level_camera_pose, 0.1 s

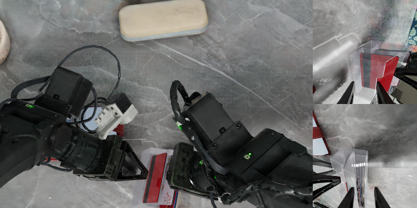R 41 694 125, -37 92 6, 91 38 -19, 32. L -37 717 137, 74 64 -21, 62 -77 -16, 35. Camera 752, 0 94 35, 100 0 0
R510673281463592506591538481032 L491679284574564479562423484035

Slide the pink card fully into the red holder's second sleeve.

R510673281463592506591538481021
